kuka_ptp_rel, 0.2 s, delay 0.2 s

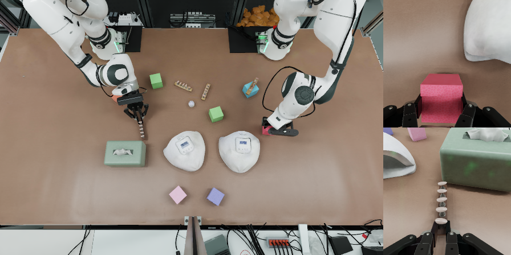R joints -17 25 42 -141 -146 148 145, 482 -279 34, 68 16 -71, 23 -97 0, 17. L joints -2 18 -11 -129 9 147 -13, 528 418 69, 1 2 -100, -13 -99 -2, 59. Camera 872 2 1065, -32 0 -95, 0 100 0

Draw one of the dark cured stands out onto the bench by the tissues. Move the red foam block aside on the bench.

R: PTP_REL {A1 -1.75, A2 -0.80, A3 -0.14, A4 -1.15, A5 -0.47, A6 -0.42, A7 1.29}
R: GRIP(0.3)
L: PTP_REL {A1 0.00, A2 0.47, A3 0.25, A4 0.00, A5 0.12, A6 0.49, A7 0.13}
L: GRIP(19.1)
